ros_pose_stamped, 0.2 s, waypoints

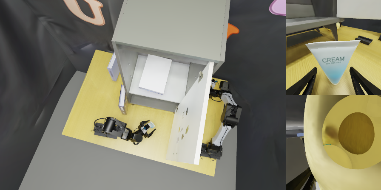R 450 -278 47, 21 85 -49, -13 -47 -87, 82. L 89 63 56, 70 -66 -27, -69 -72 -3, 79. Camera -148 83 1519, 30 6 -95, 19 -98 0
right_pose: {position: {x: 0.4498, y: -0.2782, z: 0.0470}, orientation: {x: -0.857, y: 0.111, z: -0.056, w: 0.500}}
right_gripper: {position: 0.0823}
left_pose: {position: {x: 0.0889, y: 0.0626, z: 0.0559}, orientation: {x: 0.737, y: -0.303, z: 0.566, w: 0.214}}
left_gripper: {position: 0.0793}

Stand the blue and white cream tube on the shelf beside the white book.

right_pose: {position: {x: 0.4493, y: -0.2781, z: 0.0466}, orientation: {x: -0.859, y: 0.111, z: -0.056, w: 0.497}}
right_gripper: {position: 0.0422}
left_pose: {position: {x: 0.0896, y: 0.0555, z: 0.0558}, orientation: {x: 0.735, y: -0.301, z: 0.566, w: 0.223}}
left_gripper: {position: 0.0690}
